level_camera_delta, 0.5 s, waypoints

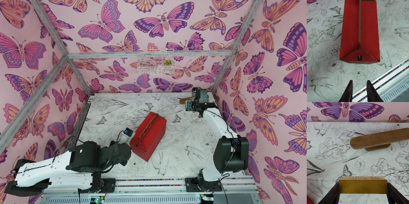R 252 704 551, -2 74 67, 100 -1 5, 69. L -127 624 230, 33 76 56, 85 1 -52, 22. Camera 906, -1 77 63, 100 1 0

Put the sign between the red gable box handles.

R334396388492429498459 L500500500500500500501
